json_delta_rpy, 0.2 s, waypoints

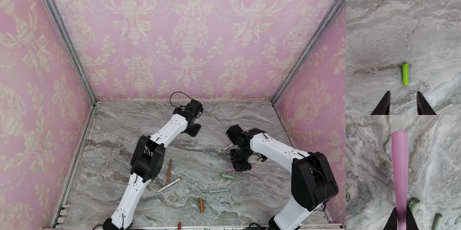R 270 -212 48, -6 -7 -100, -99 -9 6, 10. L 474 -14 62, 34 -24 -91, -58 -81 0, 34. Camera -93 111 891, 63 -3 -78, -2 -100 2

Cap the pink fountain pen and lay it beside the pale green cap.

{"right": {"position": {"x": 19.6, "y": 8.9, "z": -1.8}, "rotation": {"roll": 4.1, "pitch": -3.8, "yaw": -5.3}, "grip": 0.04}, "left": {"position": {"x": 0.1, "y": 0.3, "z": 3.0}, "rotation": {"roll": -0.2, "pitch": -0.2, "yaw": -0.2}, "grip": 0.36}}
